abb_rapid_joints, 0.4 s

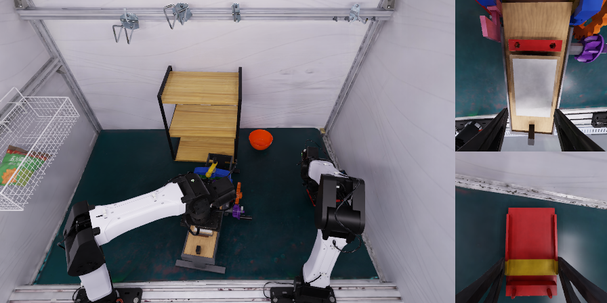R joints -9 109 71 -41 28 68, 360 -442 38, 9 -48 -87, -98 -18 -1, 79. L joints -61 104 94 -76 -9 -53, 192 11 145, 17 3 -98, -15 -99 -5, 69. Camera -139 -67 873, 66 0 -75, -1 -100 0
T_ROB_R: MoveAbsJ [-9.0,109.0,70.6,-40.8,27.5,67.5], vmax, fine, tool0;
T_ROB_R: g_MoveTo 78.5;
T_ROB_L: MoveAbsJ [-61.5,104.2,93.7,-76.1,-9.1,-52.6], vmax, fine, tool0;
T_ROB_L: g_MoveTo 69.5;

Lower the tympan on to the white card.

T_ROB_R: g_MoveTo 38.1;
T_ROB_L: MoveAbsJ [-62.9,102.7,95.2,-78.9,-8.8,-54.0], vmax, fine, tool0;
T_ROB_L: g_MoveTo 69.6;
